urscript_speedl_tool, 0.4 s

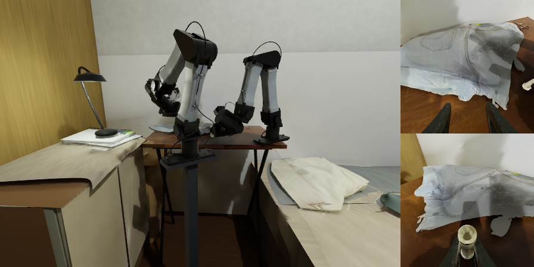R 67 221 938, -53 27 81, 84 4 54, 18. L -118 141 948, 35 53 77, 91 -2 -40, 46. Camera 262, 0 24 97, 100 0 0

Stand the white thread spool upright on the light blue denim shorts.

speedl(in_tool([-0.001, -0.001, 0.001, 0.00, -0.01, 0.01]), a=5) # right
rq_move(223) # right
speedl(in_tool([0.000, 0.000, 0.000, 0.00, 0.00, 0.00]), a=5) # left
rq_move(127) # left
